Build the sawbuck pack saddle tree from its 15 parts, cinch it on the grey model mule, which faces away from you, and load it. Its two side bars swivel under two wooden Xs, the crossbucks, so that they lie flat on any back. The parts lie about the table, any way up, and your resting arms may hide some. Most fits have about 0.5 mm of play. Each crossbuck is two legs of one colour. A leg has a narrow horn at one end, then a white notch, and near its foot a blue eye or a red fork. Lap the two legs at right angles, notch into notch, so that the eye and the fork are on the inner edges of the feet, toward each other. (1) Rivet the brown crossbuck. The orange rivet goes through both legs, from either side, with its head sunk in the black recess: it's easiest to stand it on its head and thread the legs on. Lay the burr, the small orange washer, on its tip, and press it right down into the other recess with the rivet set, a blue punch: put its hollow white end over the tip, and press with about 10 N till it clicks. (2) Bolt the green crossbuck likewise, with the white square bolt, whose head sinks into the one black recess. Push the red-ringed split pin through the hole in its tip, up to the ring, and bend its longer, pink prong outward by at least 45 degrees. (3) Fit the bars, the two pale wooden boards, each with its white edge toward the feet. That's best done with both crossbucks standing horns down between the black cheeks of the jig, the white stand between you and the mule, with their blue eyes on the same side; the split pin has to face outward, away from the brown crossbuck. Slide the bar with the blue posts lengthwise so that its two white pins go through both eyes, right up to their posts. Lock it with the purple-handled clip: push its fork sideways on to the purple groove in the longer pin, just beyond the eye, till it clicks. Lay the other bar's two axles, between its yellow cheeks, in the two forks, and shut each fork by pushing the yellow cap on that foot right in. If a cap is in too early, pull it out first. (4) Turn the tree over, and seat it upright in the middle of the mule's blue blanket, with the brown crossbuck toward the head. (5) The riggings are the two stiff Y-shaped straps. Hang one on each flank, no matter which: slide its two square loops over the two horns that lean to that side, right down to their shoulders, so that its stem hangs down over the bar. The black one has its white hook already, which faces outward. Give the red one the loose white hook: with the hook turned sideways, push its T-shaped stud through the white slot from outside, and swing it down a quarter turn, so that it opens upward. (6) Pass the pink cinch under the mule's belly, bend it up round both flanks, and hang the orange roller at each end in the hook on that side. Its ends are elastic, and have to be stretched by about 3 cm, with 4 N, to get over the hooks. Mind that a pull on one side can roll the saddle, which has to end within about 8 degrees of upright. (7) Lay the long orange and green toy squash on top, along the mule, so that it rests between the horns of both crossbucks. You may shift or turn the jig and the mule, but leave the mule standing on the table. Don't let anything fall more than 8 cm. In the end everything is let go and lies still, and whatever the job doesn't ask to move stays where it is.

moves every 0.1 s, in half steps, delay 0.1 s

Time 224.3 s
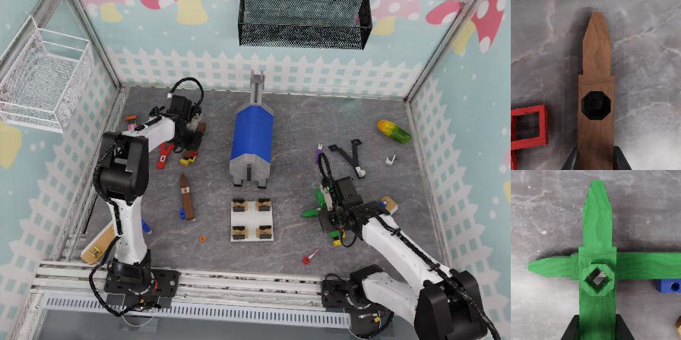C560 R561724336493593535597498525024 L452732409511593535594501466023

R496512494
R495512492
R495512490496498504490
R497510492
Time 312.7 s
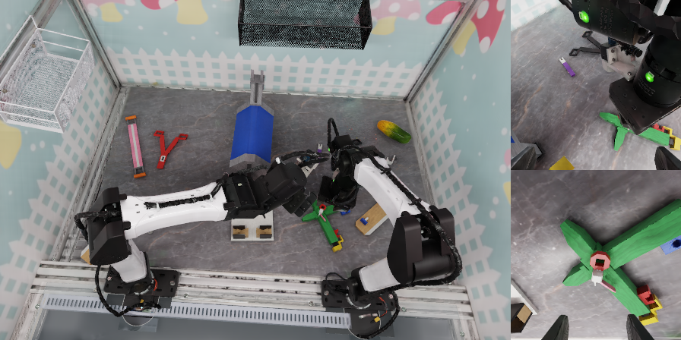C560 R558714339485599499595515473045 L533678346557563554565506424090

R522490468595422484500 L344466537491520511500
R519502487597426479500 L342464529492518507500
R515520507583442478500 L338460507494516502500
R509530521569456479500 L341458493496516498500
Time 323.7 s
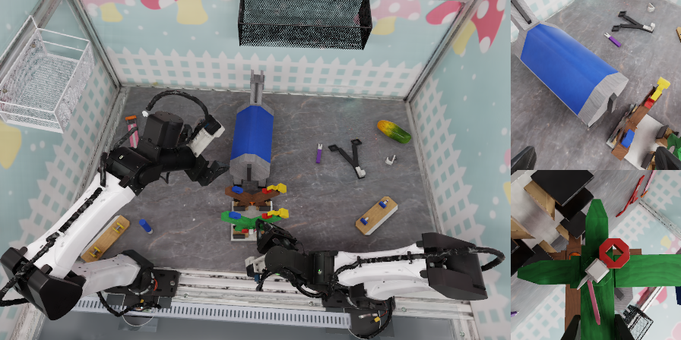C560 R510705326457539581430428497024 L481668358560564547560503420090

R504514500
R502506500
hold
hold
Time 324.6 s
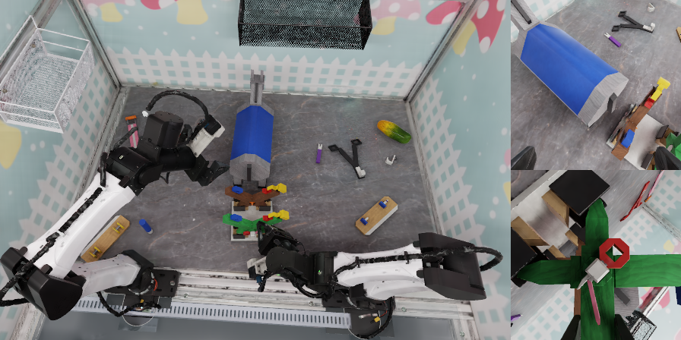C560 R511708326456540581430429497023 L481668358560564547560503420090

R498514502
R500516500
R500518498
R500518498
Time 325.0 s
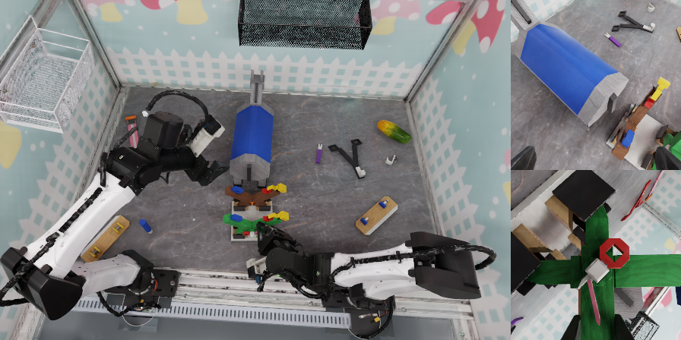C560 R511710326456539581431428498023 L481668358560564547560503420090

R500522498
R500524498
R500522498
R498520498498498500490
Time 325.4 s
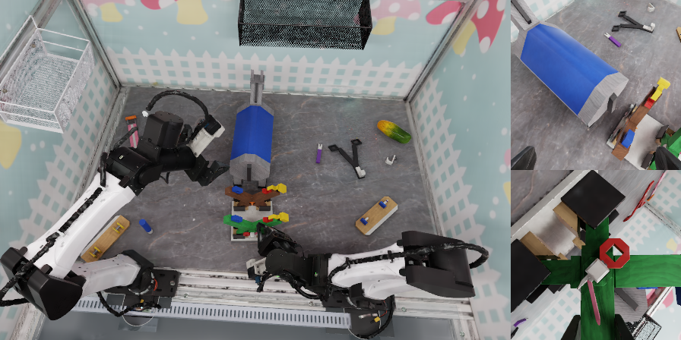C560 R511713326457539581431428498023 L481668358560564547560503420090

R498518498
R498514496
R500500500500500500490
R500500500500500500490
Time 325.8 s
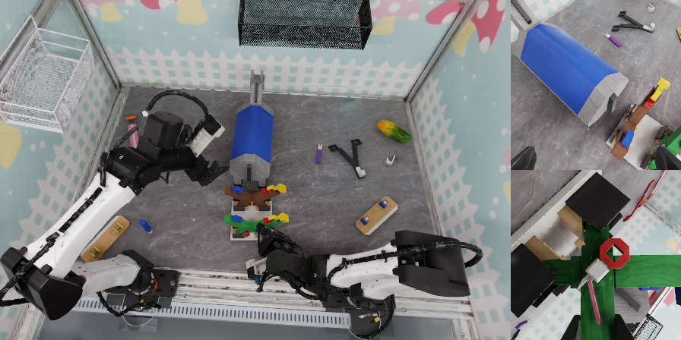C560 R511714327457538582432427498023 L481668358560564547560503420090

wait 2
R500500500500500500516
R500502500500500500516
R504498494500500500514
R507500487
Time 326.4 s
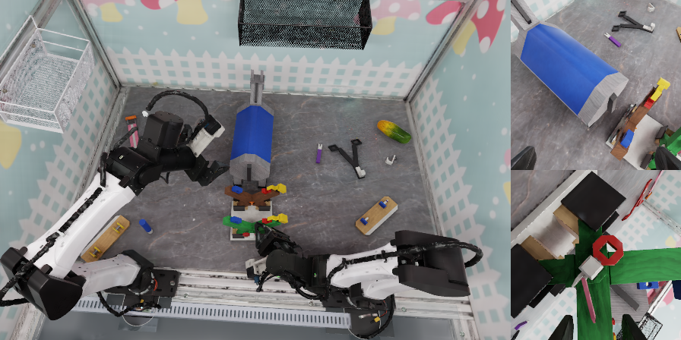C560 R510713327456537582433426498038 L481668358560564547560503420090

R516494475
R528492464499500492500
R533480458499502490500
R539466459499504488500
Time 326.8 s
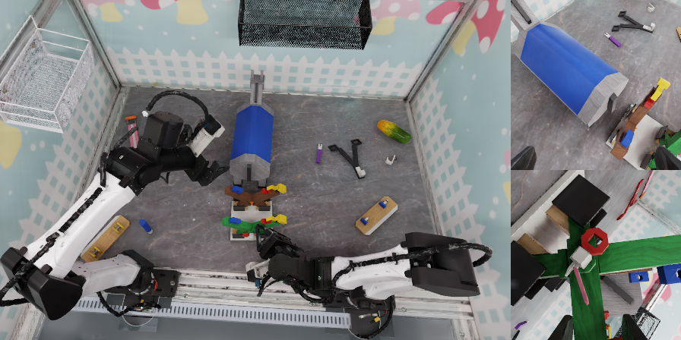C560 R511710323454536581436423497038 L481668358560564547560503420090

R542446465495508488500
R546432471491512489500
R573440477476528494516
R599460479460540497516
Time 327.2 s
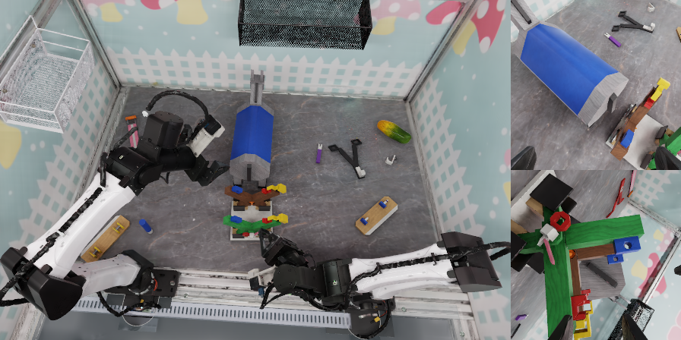C560 R513697316452537580442419502041 L481668358560564547560503420090

R639474487448560499526
R674480492442576504518
R695482503446588504516
R707478508448598505507
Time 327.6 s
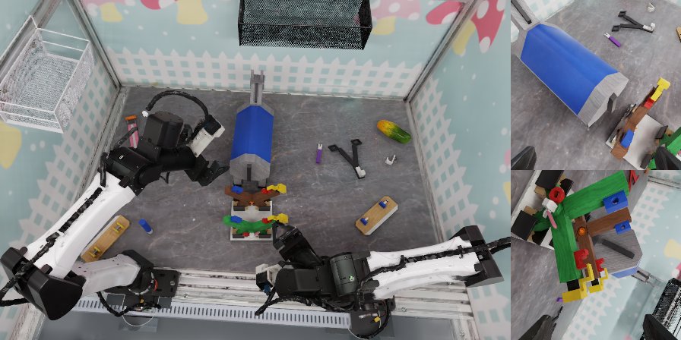C560 R524688314465552578455418535072 L481668358560564547560503420090

R702492519450610503500
R688508525452614499500
R664530521452614497500
R637536509450608501500
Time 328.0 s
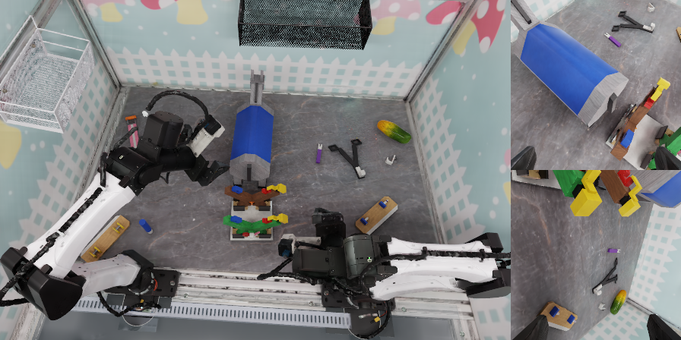C560 R548686318499569572495428569077 L481668358560564547560503420090

R612534496451604509500
R596532490451600517500
R581528481456598525500
R572526475460596531500
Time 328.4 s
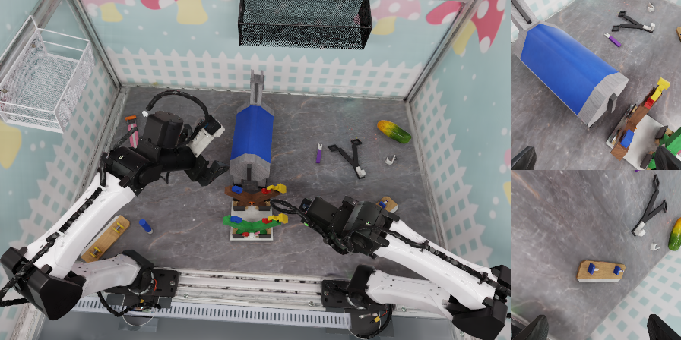C560 R566690322528584547547445569077 L481668358560564547560503420090

R560522474464596536500
R554518474469596540500
R545516489473598544500
R538518503477598544500
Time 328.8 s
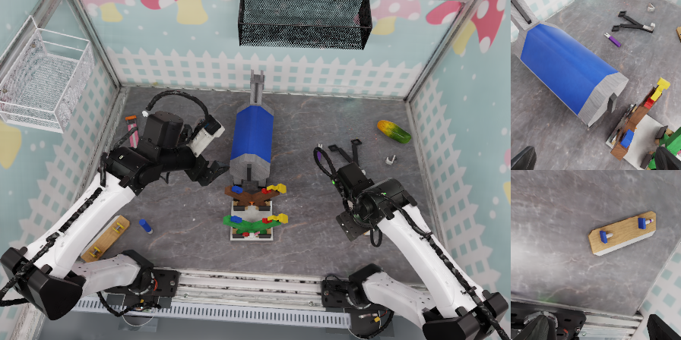C560 R578693323529594519587466534077 L481668358560564547560503420090

R536528534477598544500
R538540556477600544500
R551554569479602542500
R559562574481604541500
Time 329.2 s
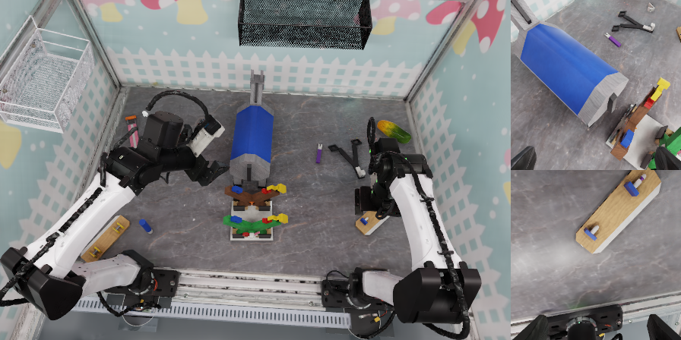C560 R588699331515599497597485481077 L481668358560564547560503420090

R568566562485598539500
R572572553486594537500
R552574531490572531500
R529572516490552527500
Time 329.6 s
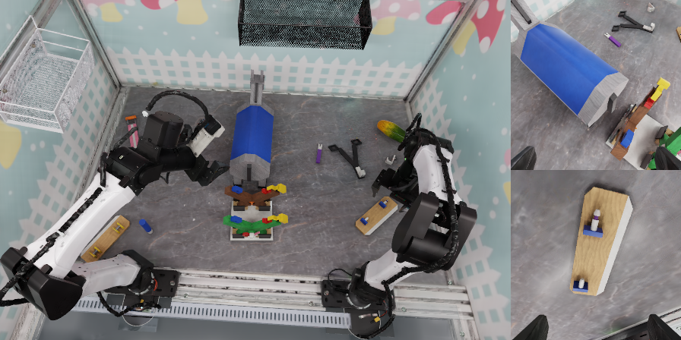C560 R604712343495599489575496434077 L481668358560564547560503420090

R500552504493528518500
R484542495493514517500
R475526484491506515500
R474516478487502515500
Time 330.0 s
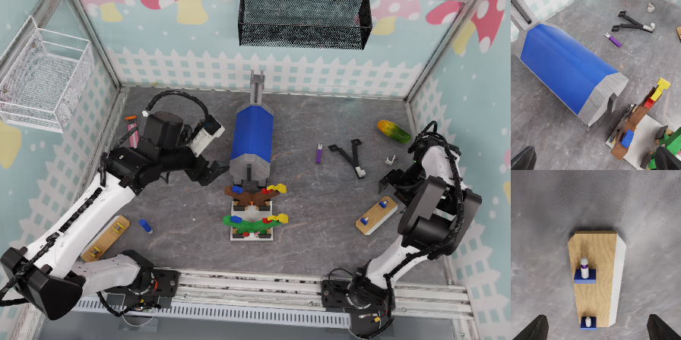C560 R610720348489599493562501422077 L481668358560564547560503420090

R472510474485500513500
R472508472485498513500
R472506470485498513500
R472506470485498513500
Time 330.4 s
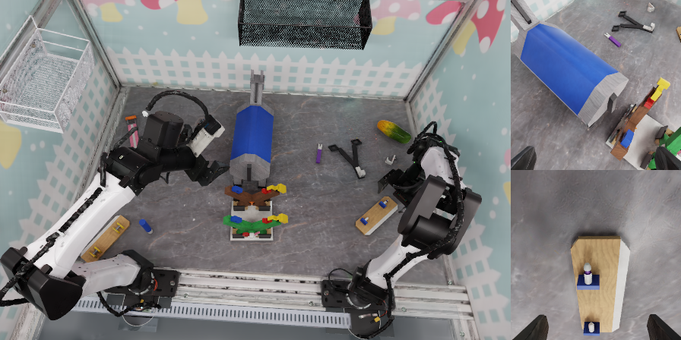C560 R610721348489599494562502421077 L481668358560564547560503420090

R474504470485498513500
R478502471485500511500
R484500477489500509500
R489498485492500505500
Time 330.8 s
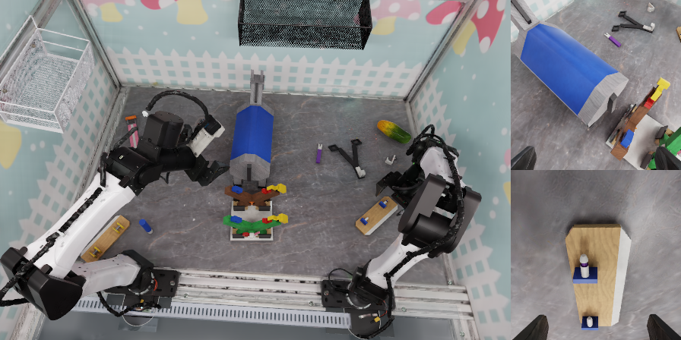C560 R608722346485598490561501421077 L481668358560564547560503420090

R495498492
hold
hold
hold
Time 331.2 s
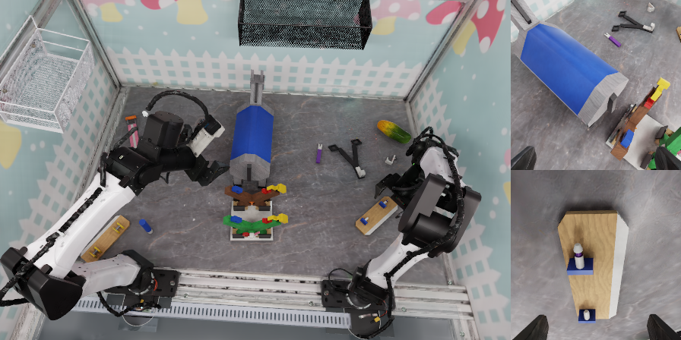C560 R606722344483598487561500421077 L481668358560564547560503420090

hold
R500516504502498500500
R498532506
R500546506504496500500
R503546512506496500500
R505538516508496497500
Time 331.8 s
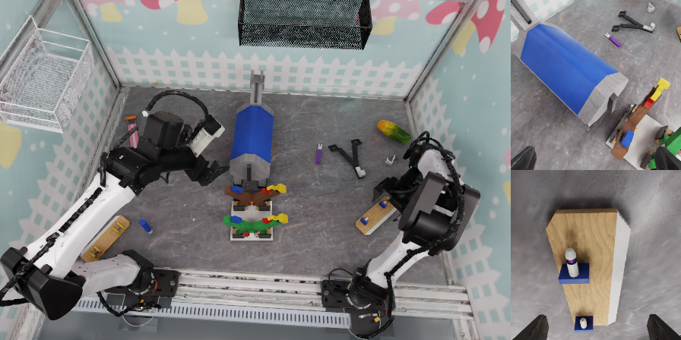C560 R606726343482597485561499421077 L481668358560564547560503420090

R505530520508496497500
R505526518508496497500
R505524516508496497500
R503522514508496497500
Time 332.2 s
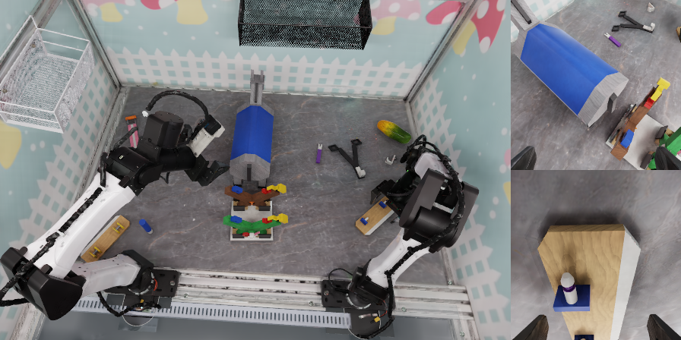C560 R606731343482597486561500421077 L481668358560564547560503420090

R503522514506496498500
R503522514506496498500
R503516512506496498500
R503510512506496498500
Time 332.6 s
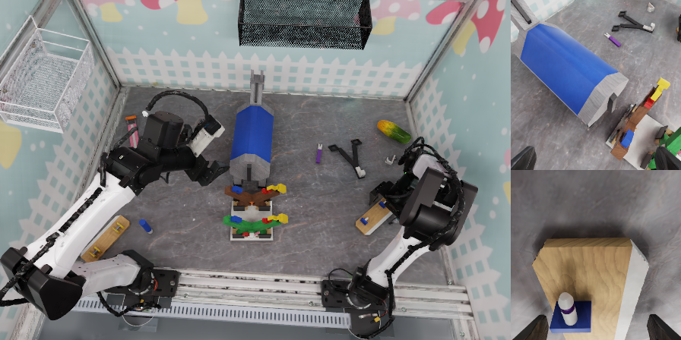C560 R606733344483597486562500421077 L481668358560564547560503420090

R503504512506496498500
R503504512506496498500
R503504510
R503502510
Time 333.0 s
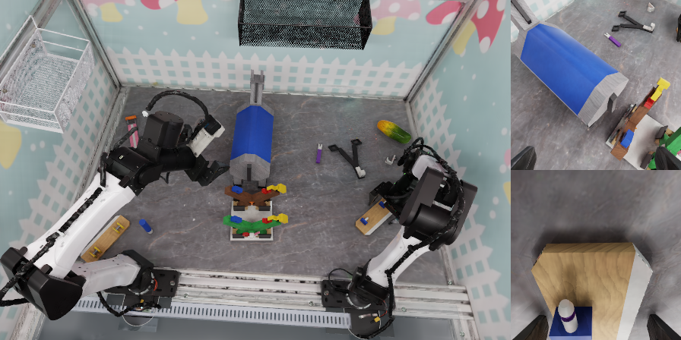C560 R606734344483598487562500421077 L481668358560564547560503420090

R503502508
R502502506
hold
hold
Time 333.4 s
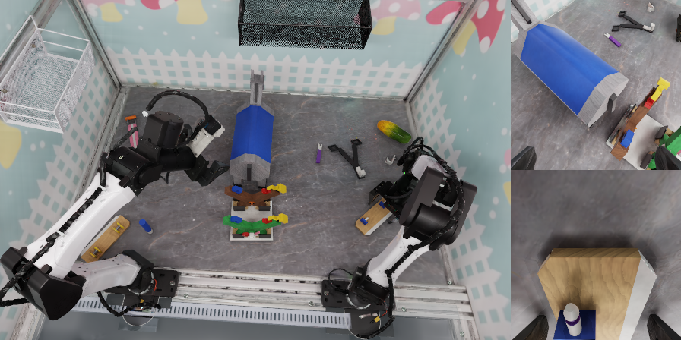C560 R606734345483598488563501422077 L481668358560564547560503420090

hold
R500500502500500500460
R500500502500500500460
R500500502500502500460
R500500502500502500460
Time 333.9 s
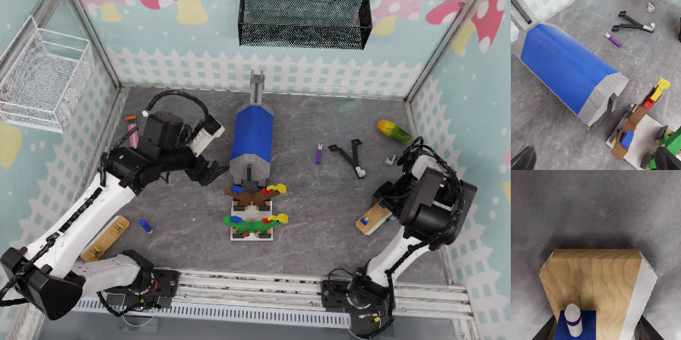C560 R606734345484598488563501422055 L481668358560564547560503420090

R500500502500502500460
R500500502500502500460
R500486502
R500472502
R495442508506494500490
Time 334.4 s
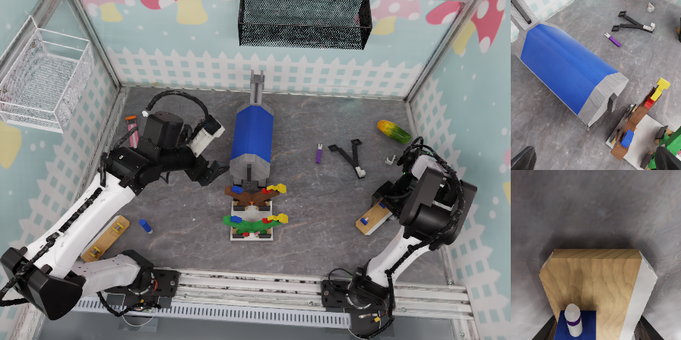C560 R606734345484598488563501422055 L481668358560564547560503420090

R491414515512488497490
R472406536532468492490 L514494503488498495500
R456406555551450487490 L528488506475496488500
R435414571567430481490 L563476514446490474500
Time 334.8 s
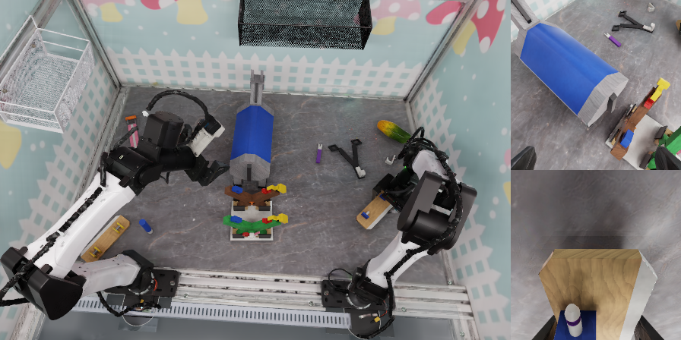C560 R604726350487599496570506429055 L482668358560565546561501420090

R423426581577418479490 L593466516421486461500
R418426586585414476490 L613466512397482455500
R416416592592412474490 L618474502381478454500
R410398586598412469490 L616484492371476461500
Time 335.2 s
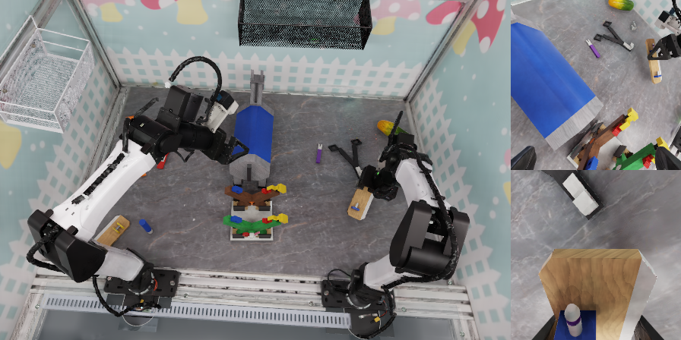C560 R590717358491597524593517467055 L495663365569567529564465432090

R403382585604412469490 L611490486363476467500
R396368569608414467490 L605498483360476475500
R392356557612416466490 L599504481356476482500
R388346536616420466490 L590514474359478489500
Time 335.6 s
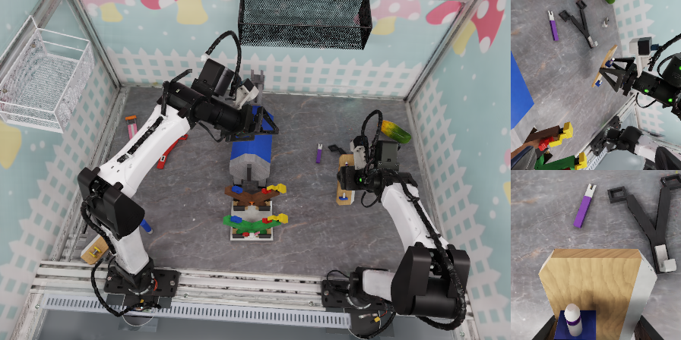C560 R573706365483580557598508519055 L513662370578562501560424475090

R385334522620422468490 L586518468361482495500
R387324496626428469490 L580522461388488498500
R388316477628430473490 L575524457412492500500
R399316453631438477490 L557518456442496500500
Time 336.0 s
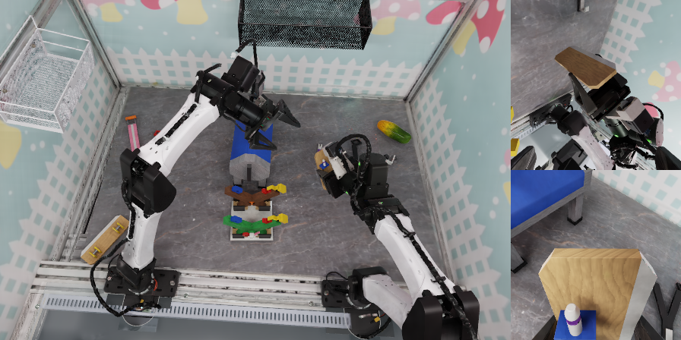C560 R554692363462551577581477554055 L527667369582552476557422526090

R410316438631444481490 L548512469464498498500
R434340440611458486490 L529514482478500499500
R454358449594470494490 L515512491484500499500
R478390471566486500490 L508512493486502499500
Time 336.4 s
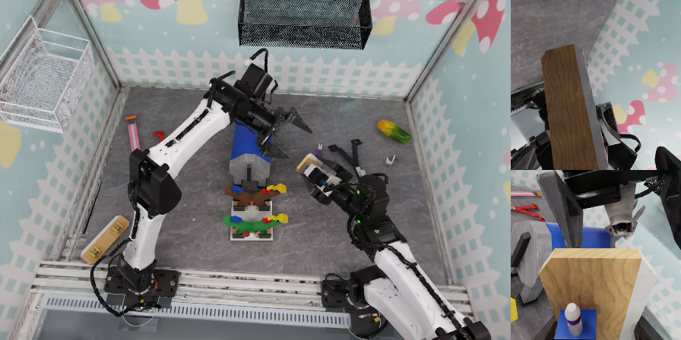C560 R540676354441517579558442557055 L534668365583548471556427539090

R493416482546494503490 L505514492488502501500
R501432492532500506490 L503512492488504501500
R506440494526502506490 L503514492488504501500
R506444494524502506490 L503514492490504501500
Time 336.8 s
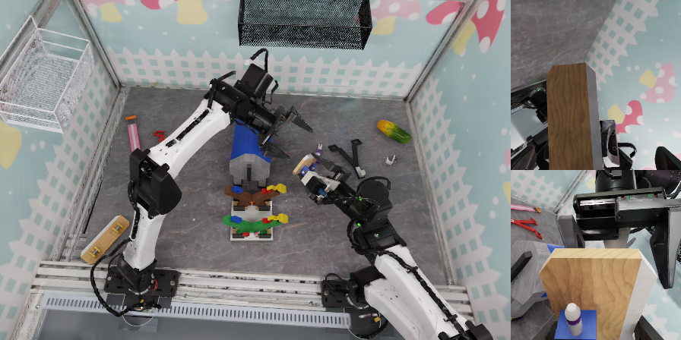C560 R537670352436507577554433551055 L534668365583547471556427540090

R506446494523502509490 L502512494492502503500
R506450496521502509490 L500508494494502502500
R506464498517502507490 L500506494
R504478500508502503490 L500504496
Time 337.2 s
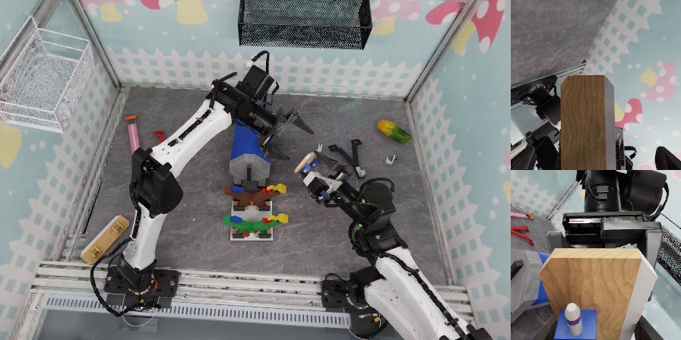C560 R537665352436500577555430545055 L534669365583546468556429542090

R504492502
hold
hold
L500496502
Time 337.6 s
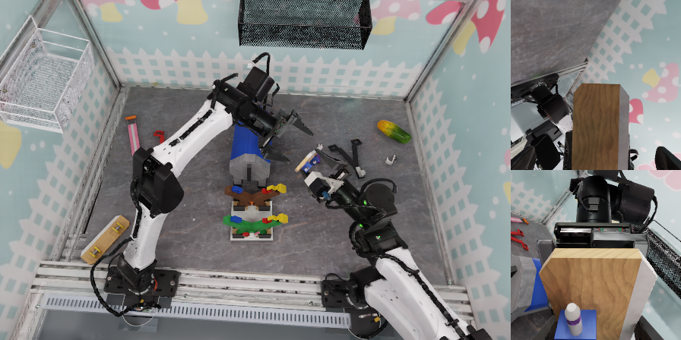C560 R538663351436497577556429543055 L534670364582547467557430543090

L500496502
L500496502
L500496502
L500496502
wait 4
L506500500
L514502497
L526506492502500498500
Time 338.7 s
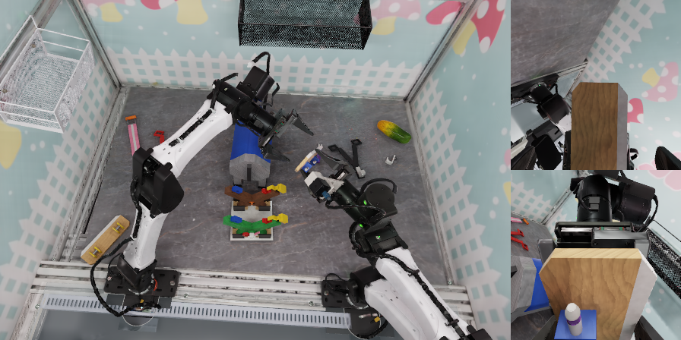C560 R538663351436497577556429543055 L535669364582546467557429542090

L531508490
L530512494500500498500
L526518498
L520522503
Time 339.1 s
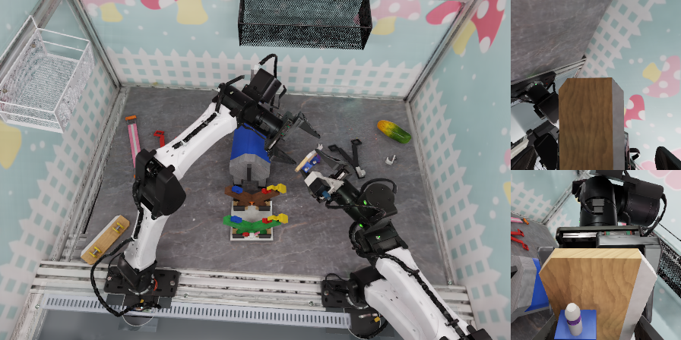C560 R538663351436497577556429544055 L539669361583545466556427540090

L520524503
L518524501
L514522503498496504500
L514524505498494504500
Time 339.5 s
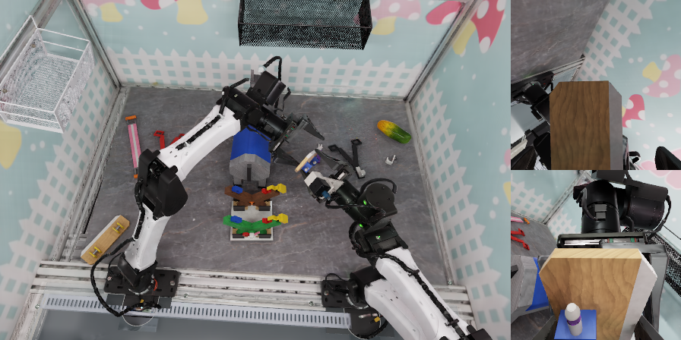C560 R538664351436497577556430544055 L541669360583544465556427540090

L514524505498494504500
L512524505500494504500
L509520507500494504500
L505518510500494504500
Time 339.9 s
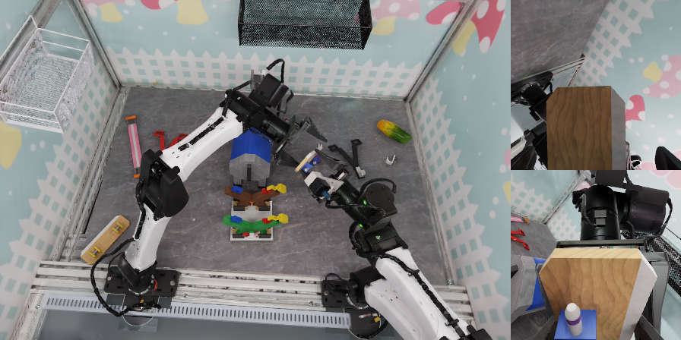C560 R538664351436498577556430544055 L543671360583544465556427540090

L501516510500494504500
L501516510500494506500
L501516508500494506500
L501512508500496504500
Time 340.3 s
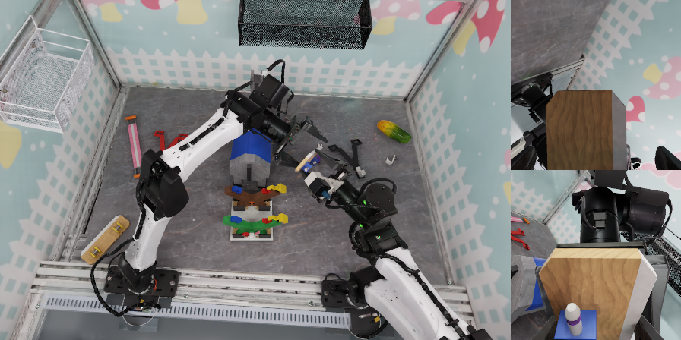C560 R538664351436497577556430544055 L543671360583544465556428541090

L500510506
L500506504
L500504502
hold
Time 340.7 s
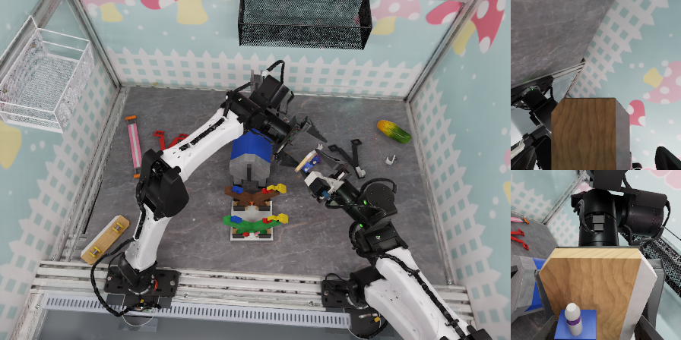C560 R538663351436497577556430544055 L543672361583545467556428541090

hold
hold
hold
L500502500500500500460
L500500500500500500460
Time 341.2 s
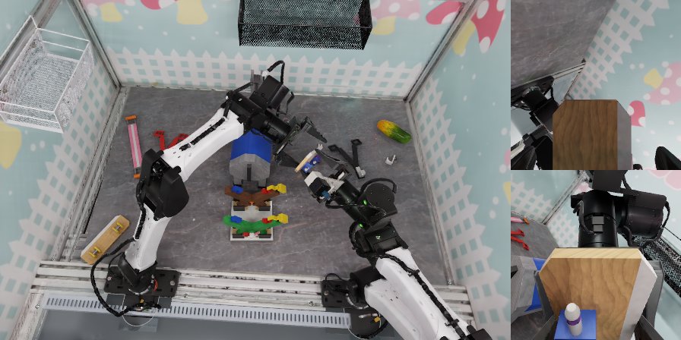C560 R538663351436497577556430544055 L543673361583545467556428542081

L500500500500500500460
L500498500500500500460
L500498500500500500460
L500498500500500500460
